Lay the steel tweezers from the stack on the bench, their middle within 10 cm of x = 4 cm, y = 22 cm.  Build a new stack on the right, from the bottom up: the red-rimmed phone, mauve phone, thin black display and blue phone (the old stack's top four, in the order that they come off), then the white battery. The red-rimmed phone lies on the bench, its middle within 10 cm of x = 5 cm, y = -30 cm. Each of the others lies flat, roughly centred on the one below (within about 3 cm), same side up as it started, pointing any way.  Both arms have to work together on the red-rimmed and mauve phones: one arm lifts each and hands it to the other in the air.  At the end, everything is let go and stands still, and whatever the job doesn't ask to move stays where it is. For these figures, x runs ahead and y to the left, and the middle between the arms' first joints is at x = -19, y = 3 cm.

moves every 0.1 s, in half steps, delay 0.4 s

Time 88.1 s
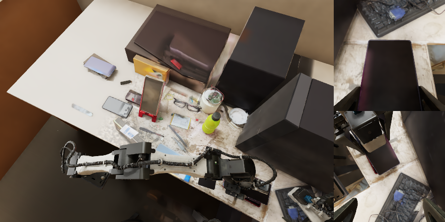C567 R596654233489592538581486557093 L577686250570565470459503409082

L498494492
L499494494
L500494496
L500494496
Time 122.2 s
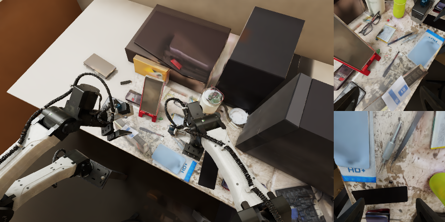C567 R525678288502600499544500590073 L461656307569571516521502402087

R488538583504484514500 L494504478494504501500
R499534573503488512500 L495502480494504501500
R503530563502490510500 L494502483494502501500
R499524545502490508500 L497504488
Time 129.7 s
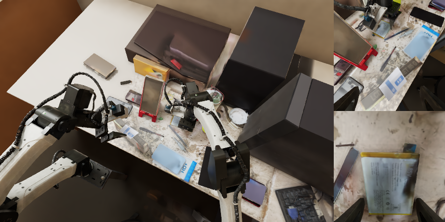C567 R520698320488599504532501595068 L457656304569572512517500402087

R500488500
R500480500
R502462499
R501450493
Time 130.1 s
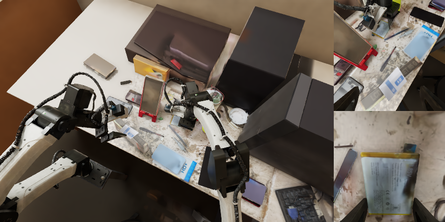C567 R520698321488599504532500595063 L457656304569572512517500402087

R501448464496502495490
R500450438493502494490
R497450413494502492490
R497432407499502489490
R495420412507502490490
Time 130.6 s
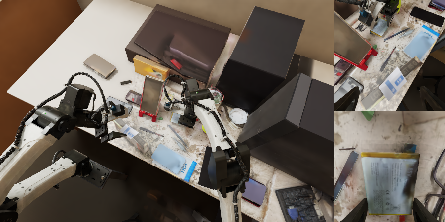C567 R519694322487599506532499595063 L457656304569572512517500402087

R497424422511502490490
R514438425513504490490
R529450429512504488490
R540458433513504490490
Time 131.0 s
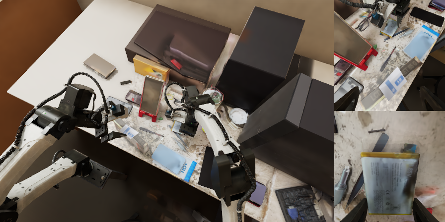C567 R521695311490599496535507594063 L457656304569572512517500402087

R546460437514502491490
R554462440514502491490
R557464443514502491490
R565468446515502493490
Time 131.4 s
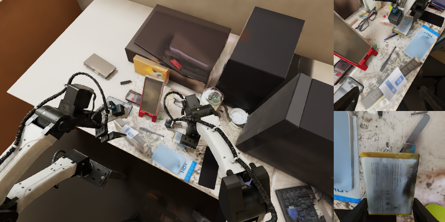C567 R522688295493600495537507593063 L457656304569572512517500402087

R570472446513502494490
R572476447513500494490
R575478448513498494490
R576482449513494494490
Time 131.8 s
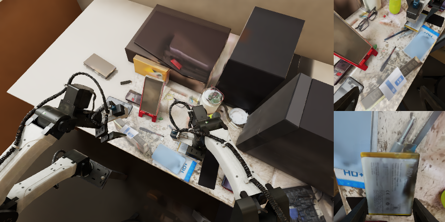C567 R528685284494600495539507592063 L457656304569572512517500402087

R578484449513494494490
R577488453513492494490
R579490452513492494490
R579490452511492495490
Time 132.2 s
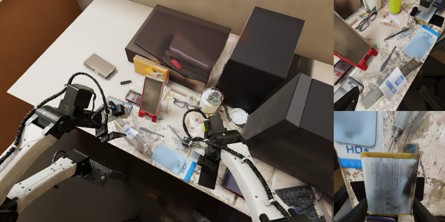C567 R537684276494600496544507590063 L457656304569572512517500402087

R578492450512490497490
R576492449510490498490
R571494449510488498490
R569494448509488500490
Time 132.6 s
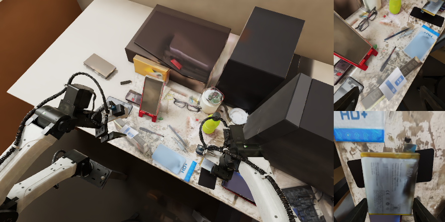C567 R550684267493600498547505588063 L457656304569572512517500402087

R566494447510486502490
R563494446511486504490
R557494447510486507490
R532494461509484505490
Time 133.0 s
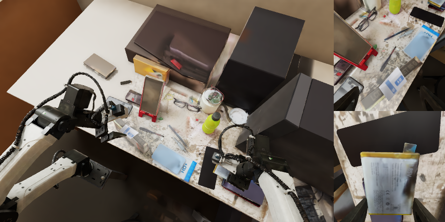C567 R564684260493600500550504586063 L457656304569572512517500402087

R524498462506484504490
R518502463506484504490
R518504463504486505490
R510514469503488503490
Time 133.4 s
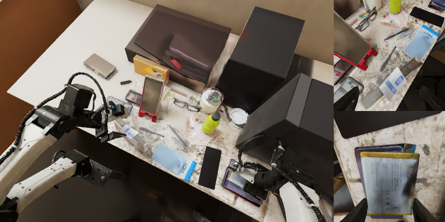C567 R577684253491600503553502585063 L457656304569572512517500402087

R497520479503486503490
R489526485503488501490
R490522489503490501490
R492522493503492501490
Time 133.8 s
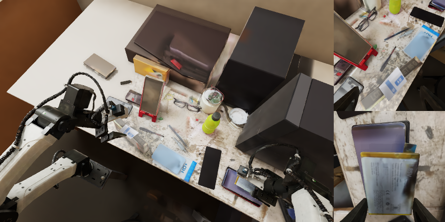C567 R582684249489599505551501586063 L457656304569572512517500402087

R492522493503494501490
R491520491501494502490
R491520491500494500490
R492520493500494500490
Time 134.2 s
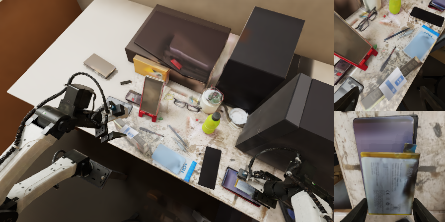C567 R582687248488599506549501587063 L457656304569572512517500402087

R491518491500494500490
R490514489500494500490
R490510489500494500490
R490508489500494500490
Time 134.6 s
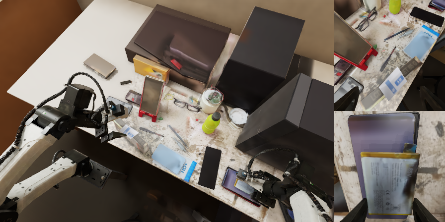C567 R583689248488599506549500587063 L457656304569572512517500402087

R490506489498494501490
R490506489499494503490
R491504491
R495502494
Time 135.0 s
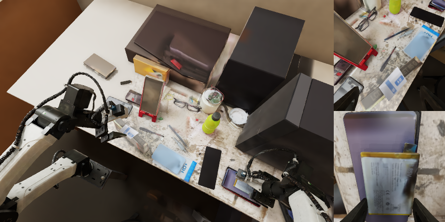C567 R583690248488599506549500587063 L457656304569572512517500402087

R497498497
R497498497
R497498497
hold
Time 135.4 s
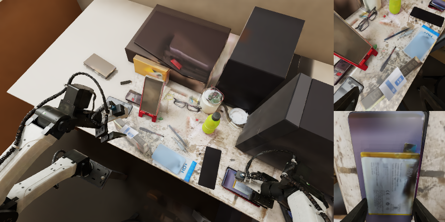C567 R582691247488599506547501588063 L457656304569572512517500402087

hold
hold
hold
hold
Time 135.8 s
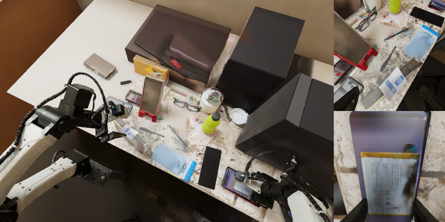C567 R582691247487599506546501589063 L457656304569572512517500402087

hold
R500498500499500498514
R500498500500500500512
R500498500500500500511
hold
